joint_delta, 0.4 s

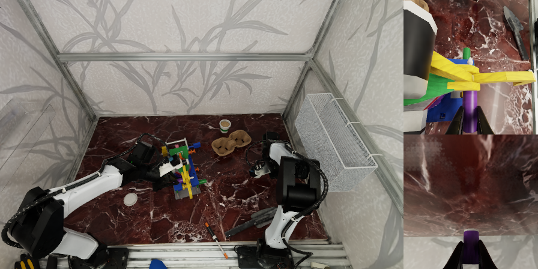R joints -8 105 66 -45 27 -100, 326 -427 52, 2 -47 -88, 100 2 2, 18. L joints -31 85 54 -25 35 29, 252 33 139, 9 -72 -69, -95 -26 15, 16. Camera -121 -72 892, 63 0 -78, -1 -100 0

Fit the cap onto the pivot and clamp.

R493445548370302447482 L506505496498507506484
